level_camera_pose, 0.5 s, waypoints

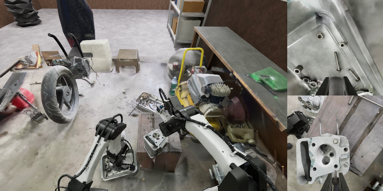R 115 631 367, -24 94 25, 86 9 50, 10. L -150 1051 317, 8 100 0, -31 2 -95, 21. Camera 1118, 1 71 70, 100 -1 0
R529658342476594525586509550010 L462763329508600500469502405021

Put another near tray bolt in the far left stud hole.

R528660342475593527586509550005 L463769329508600499469502405021
